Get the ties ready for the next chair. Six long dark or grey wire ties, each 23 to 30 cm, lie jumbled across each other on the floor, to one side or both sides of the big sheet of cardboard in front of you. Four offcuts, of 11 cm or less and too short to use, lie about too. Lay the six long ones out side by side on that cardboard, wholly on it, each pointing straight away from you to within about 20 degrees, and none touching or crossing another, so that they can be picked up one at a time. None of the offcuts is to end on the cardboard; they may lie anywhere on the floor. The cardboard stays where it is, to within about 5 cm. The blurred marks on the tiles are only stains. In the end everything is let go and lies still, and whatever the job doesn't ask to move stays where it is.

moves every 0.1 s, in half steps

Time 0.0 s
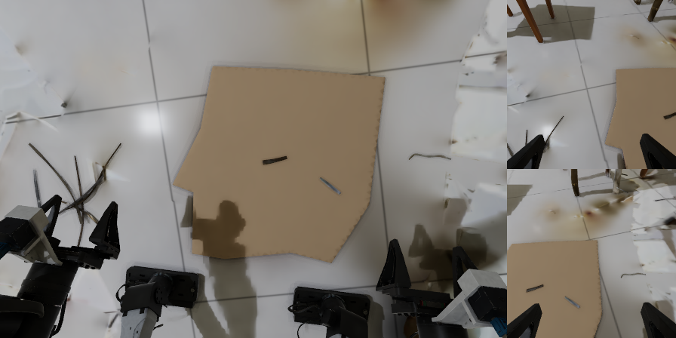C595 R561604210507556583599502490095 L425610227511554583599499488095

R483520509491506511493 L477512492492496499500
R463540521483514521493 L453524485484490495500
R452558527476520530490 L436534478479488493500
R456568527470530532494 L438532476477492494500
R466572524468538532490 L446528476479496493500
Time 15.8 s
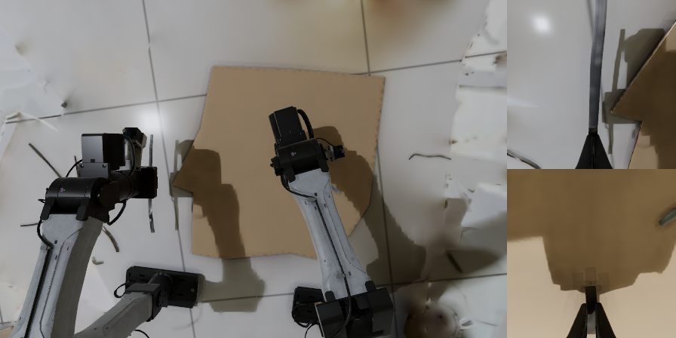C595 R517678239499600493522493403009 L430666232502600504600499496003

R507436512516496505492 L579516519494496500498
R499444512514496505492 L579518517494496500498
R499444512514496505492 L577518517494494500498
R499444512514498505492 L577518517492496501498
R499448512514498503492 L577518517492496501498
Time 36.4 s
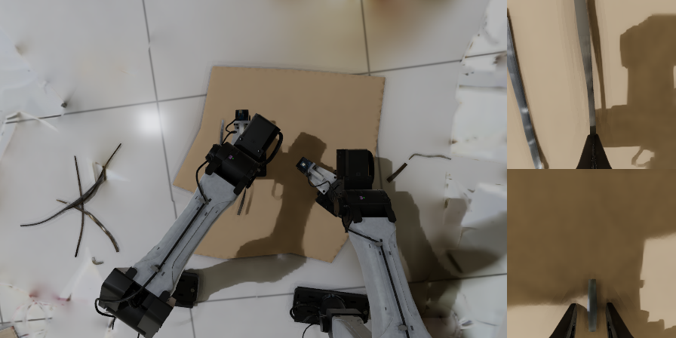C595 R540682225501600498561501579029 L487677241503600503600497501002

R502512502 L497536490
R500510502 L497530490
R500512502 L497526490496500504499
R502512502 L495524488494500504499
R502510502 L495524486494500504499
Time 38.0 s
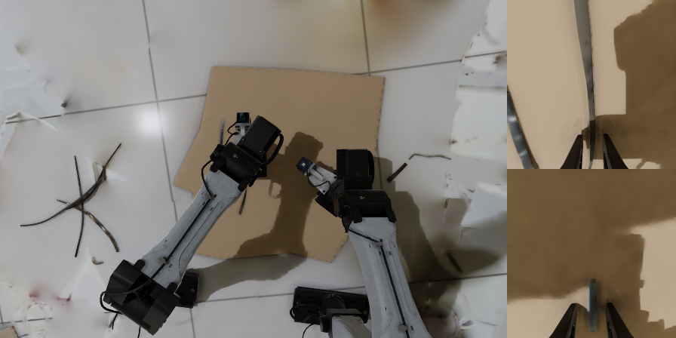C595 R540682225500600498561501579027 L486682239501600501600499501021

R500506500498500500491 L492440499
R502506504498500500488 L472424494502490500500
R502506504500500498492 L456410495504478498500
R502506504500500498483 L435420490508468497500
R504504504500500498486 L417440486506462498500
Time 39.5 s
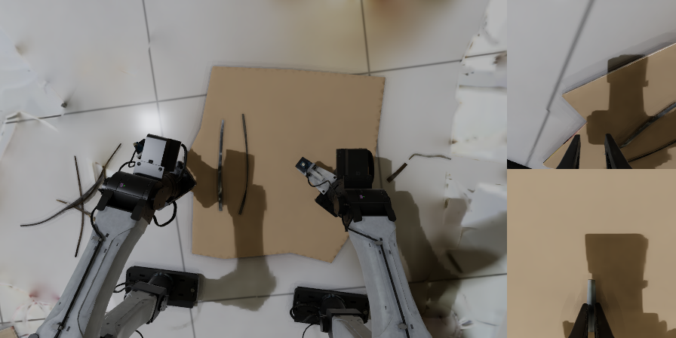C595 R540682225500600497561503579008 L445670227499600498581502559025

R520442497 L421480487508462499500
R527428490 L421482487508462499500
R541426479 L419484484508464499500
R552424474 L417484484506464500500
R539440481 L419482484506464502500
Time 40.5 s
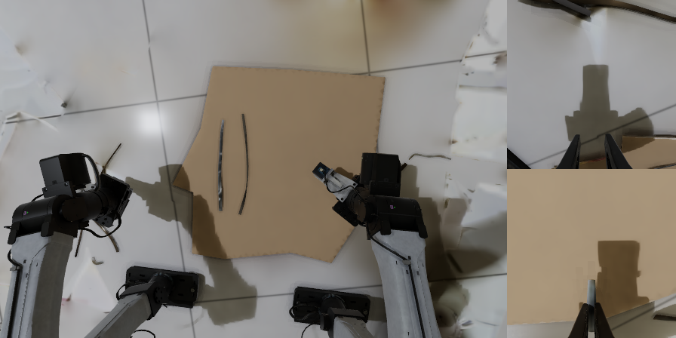C595 R548673222501600495562504578008 L411668219499600500540500592025

R500472504506496502493 L418484476502466502505
R498480502 L420484475502466502505
R498492500 L420482477502468502500
L417482482504468502500
L415482486504468504500
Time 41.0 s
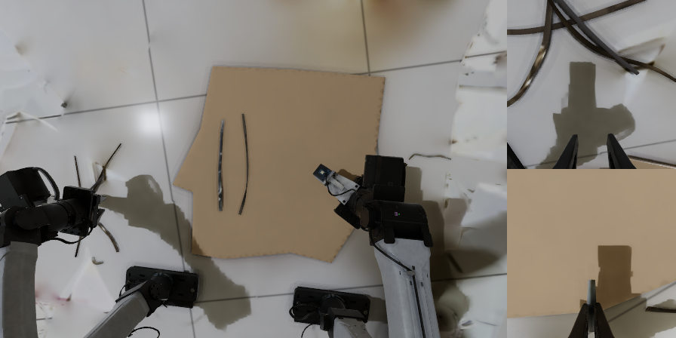C595 R548669222501600497561502579008 L395667214499600500515500599030

L415486484502468502500
L417488484500468502500
L415488484500466502500
L415488482500466502500
L414488480500464502500
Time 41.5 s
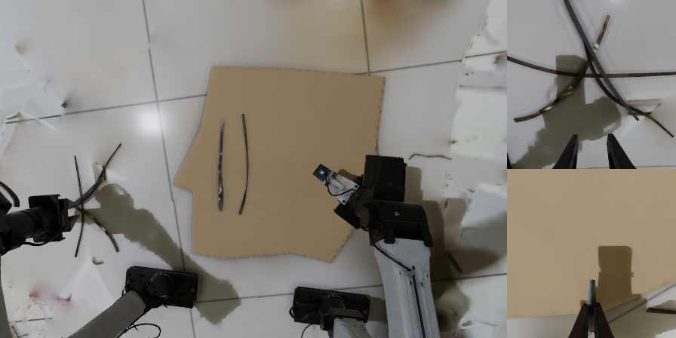C595 R548669222501600497561502580008 L378667210499600500491500600030

L414488480500464502500
L414488480500464502500
L421488481500466502500
L431488481500470500500
L443488484500474500500
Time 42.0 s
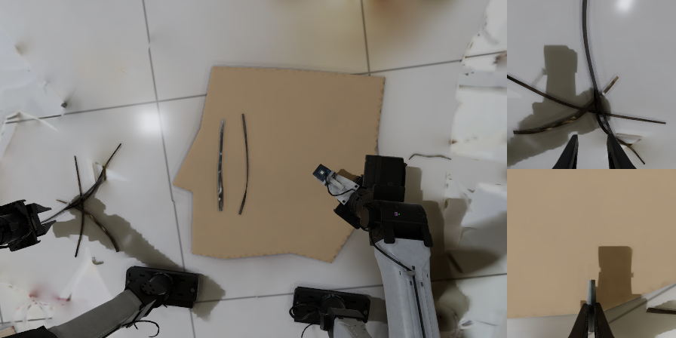C595 R548669222501600497561502580008 L362666206498600500468499595030

L463490489500484500500
L469490492500486500500
L473492492500488500500
L469492492500486500500
L471492492500488500500
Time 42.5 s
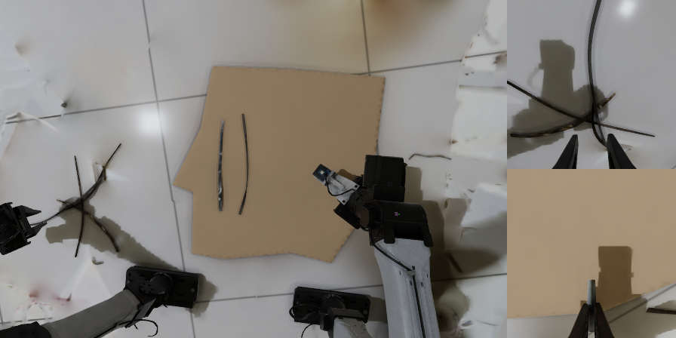C595 R548669222501600497561502580008 L357666205498600500460499592030

L473492492500488500500
L476492494500490500500
L476492494500490500500
L476492494500490500500
L481492493500492500500
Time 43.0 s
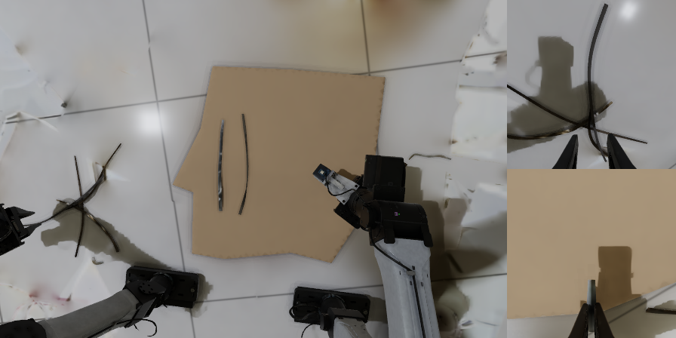C595 R548669222501600497561502580008 L353666204498600500455499589030

L488492495
L492494497
L492494499
L492494499
L492494499
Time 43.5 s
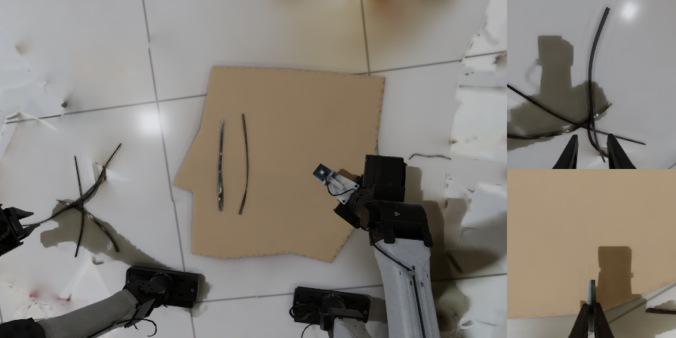C595 R548669222501600497561502580008 L353665204499600500454500589030

L494494498
L496496498
hold
hold
hold
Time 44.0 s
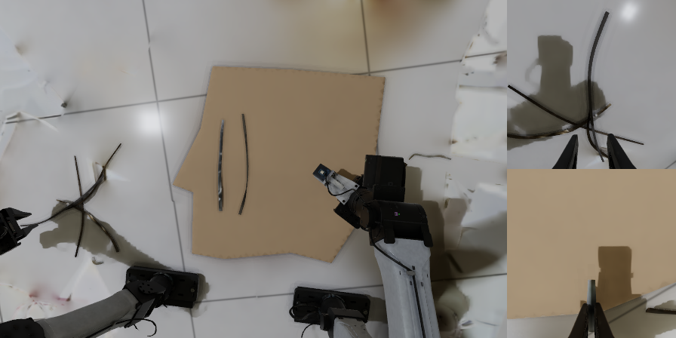C595 R548669222501600497561502580008 L352665204499600500454500589030

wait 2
R523502488500516500493 L500528498
R547504477500532500493 L502558498500496500500
R564504468500544500493 L504586496
R570500467502550498493 L504600496500494500500
R564496471504548498493 L496584502
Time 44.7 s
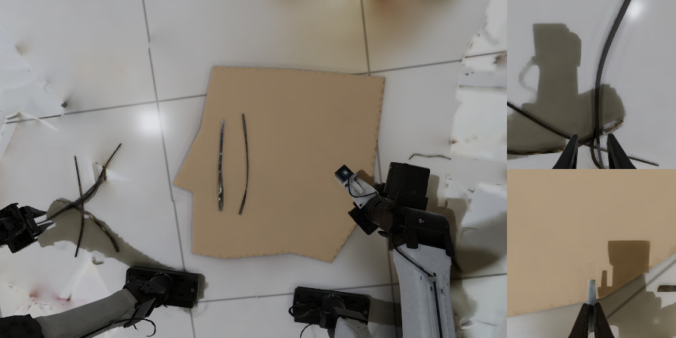C595 R558671217500600495576503564008 L354677202501600498452503588030

R564496471504548498493 L490566507505496508500
R566498469504550498493 L487544509505498508500
R566498467502550498493 L490532507502500506500
R566500467502542498493 L496524504
R566502469502534498493 L502522500
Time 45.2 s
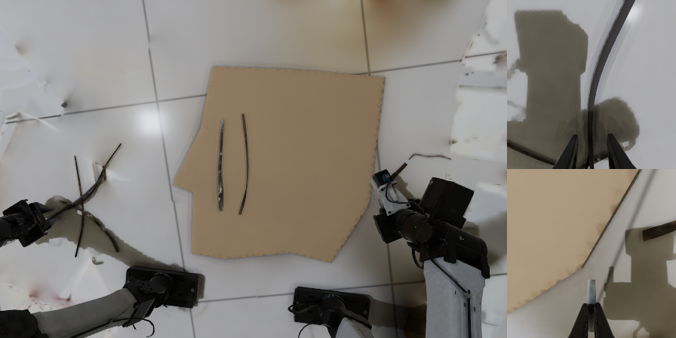C595 R573672210499600496593503537008 L352683203498600500451499587030

R562516470502520498493 L506518498
R558530472502508498493 L506514498
R541554481 L506512498
R527572490 L506512498
R514560497 L506510498
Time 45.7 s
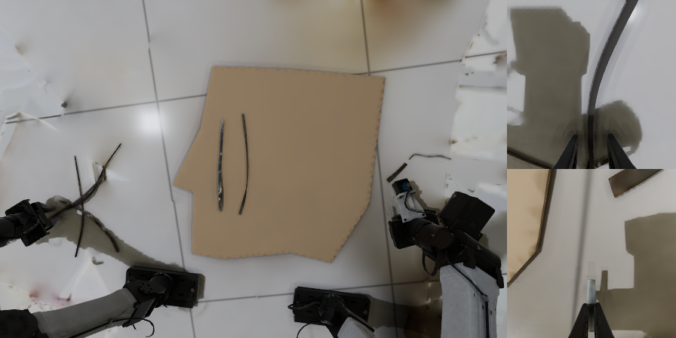C595 R582679205498600496596503529008 L353685203498600500451499587030

R508534503 L504506498
R509510509504496496493
R505504508
R502504502
R502504498 L502502498500500500469
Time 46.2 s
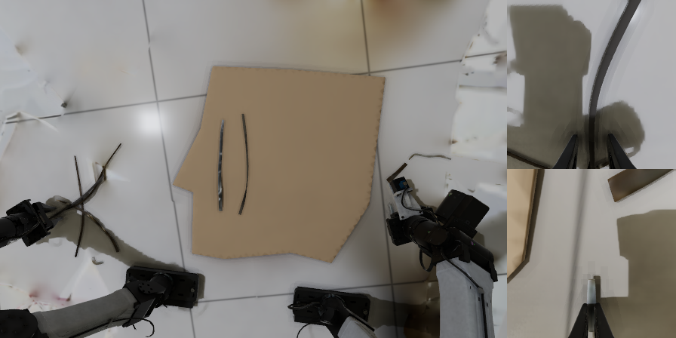C595 R583682206499600498595501530008 L353685203498600500451499587021

R502504496 L502502498500500500469
R500504496 L504502498500500500488
R500504496 L504502498
L504502498
L504502498
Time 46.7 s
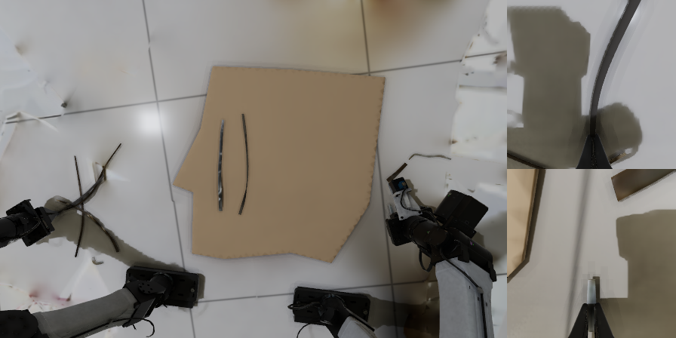C595 R583682206499600498595501531008 L352685203497600500451499587002

L504478498
L504454498
L504430498
L500408500
L494388506
L496382506504500506498
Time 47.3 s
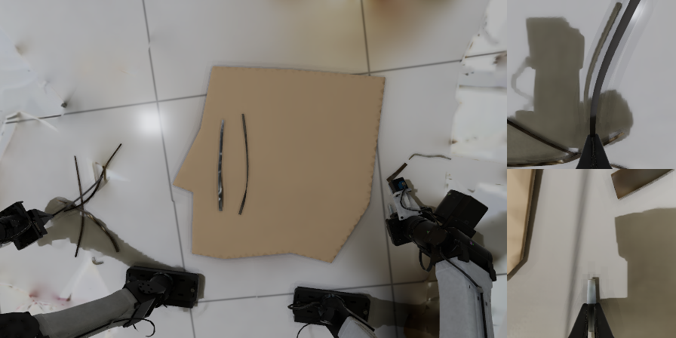C595 R583682205500600497595501531008 L353677203500600498451501587002

L502406504
L514418503
L522428502
L522424504
L513430509504500506498
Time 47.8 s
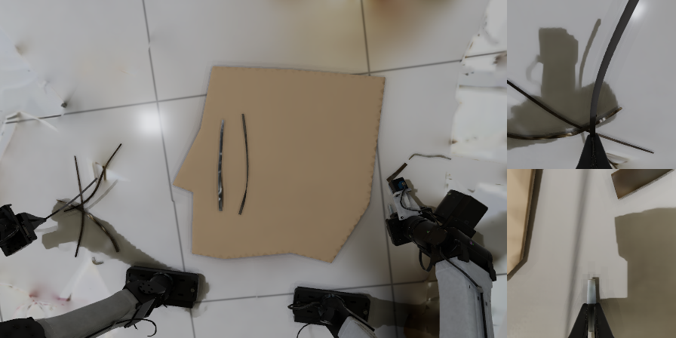C595 R583682205500600497595501531008 L356669202502600497451503587002

L513436509505500508498
L515444509505500508498
L517448511505500508498
L515450509505500508498
L516454505504498506498
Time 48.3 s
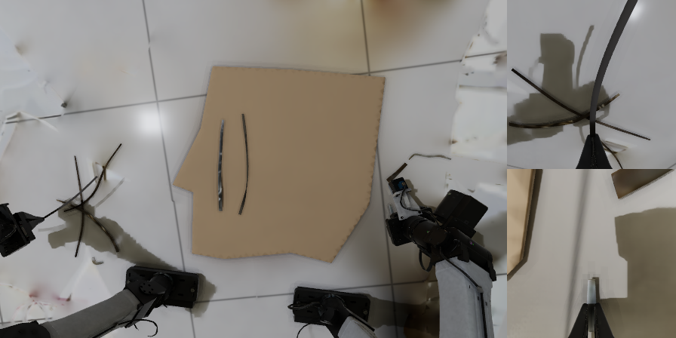C595 R583682205500600497595501531008 L358665204500600498451502587002

L516458503504498506498
L518458503504500506498
L516462503
L512464503
L506468502
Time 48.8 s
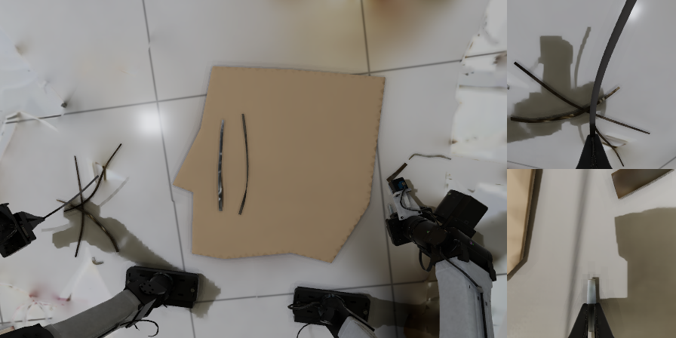C595 R583682205500600497595501531008 L360663205500600498451501587002

L506470500
L504470500
L504470500
L504472502
L502480502
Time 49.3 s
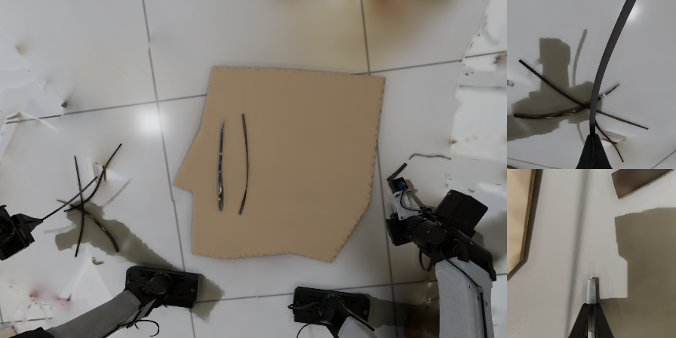C595 R583682205500600497595501531008 L361660204499600499451500587002

L498490504
L494496504
L494496504
L494498504
L496500502
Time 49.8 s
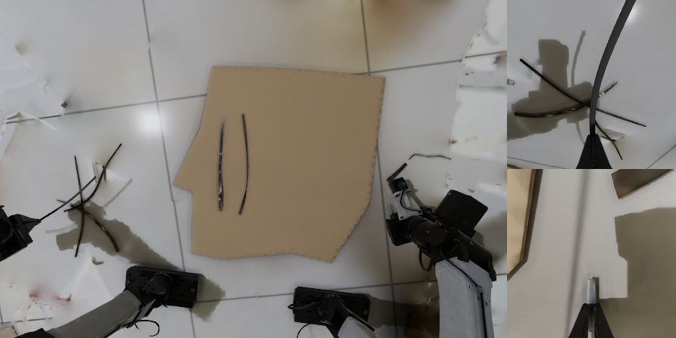C595 R583682205500600497595501531008 L361659204498600500451499587002

hold
hold
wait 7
R500498500500500500521 L529504508500512498498
R500496500500500500521 L555504516500526498498
R500468502500500500516 L582504522500538498498
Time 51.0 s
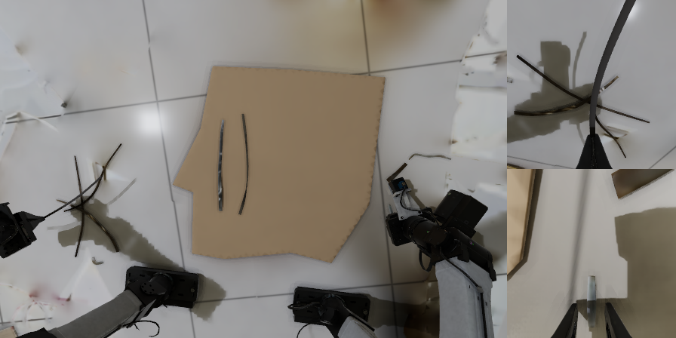C595 R583682205499600497595501531027 L365660206499600499456500590002

R502438504 L592500524500544498498
R511414515506500502506 L588494522502546500498
R522400529514500503506 L584496522502546500498
R529406540518500505508 L587500518502546498498
R531420548521498509506 L587502518502546498498
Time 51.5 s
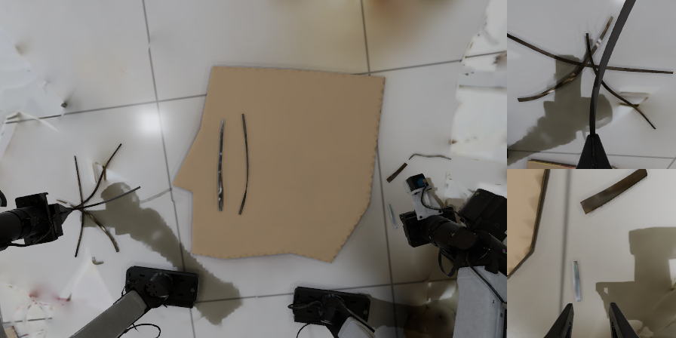C595 R588669210500600502595499530036 L383659212499600499485501599002

R532436556521498511509 L587502518504544498498
R532450560519496513506 L588502520504544498498
R534460562517496513508 L588502520504544498498
R534460564519496513506 L588502520504544498498
R537456566521496513500 L588502520504544498498
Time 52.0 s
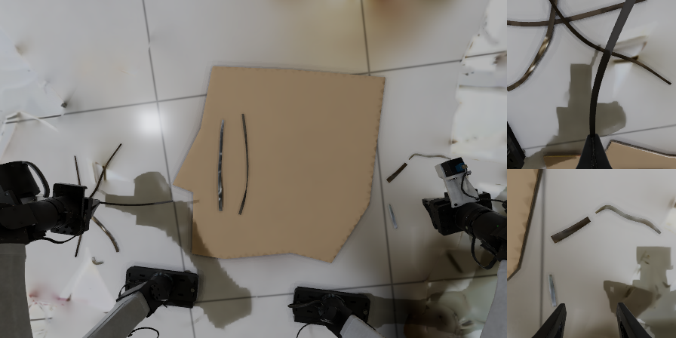C595 R598660222496599514595499530049 L400659217500600500515500599002

R537454568521496513500 L585502518504544496498
R521466547515496511500 L587504518504544496498
R502478526511496509500 L587504516502544496498
R488488507505496508500 L587504516502544496498
R488488505504498506500 L585504518502542496498
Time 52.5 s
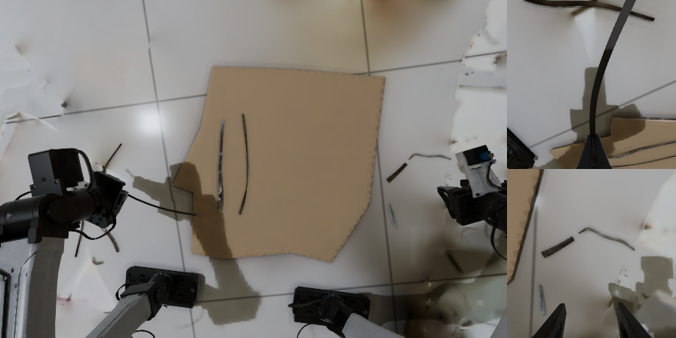C595 R603657228493598520595501530049 L418659222501600500544499590002

R492488507504498504500 L583504518504542496498
R494488506504498504500 L584504522504542496498
R496488506 L584504526502544496498
R498490506 L584504530502544496498
R500494504 L584506530502544496498
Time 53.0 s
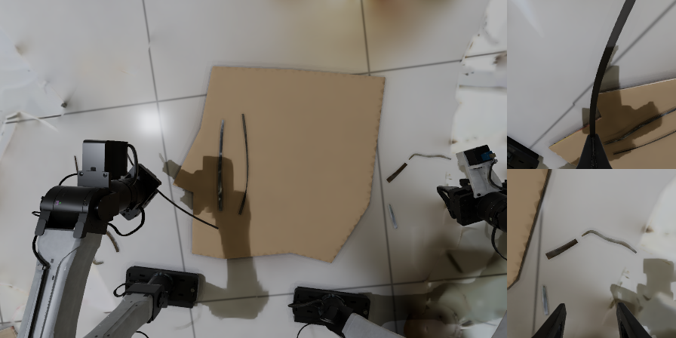C595 R602656229491597521595502531049 L433659226502600501566498575002

L584506528502544496498
L584506526502544494498
L584506528502544494498
L584506526502544496498
L586506526502546496498
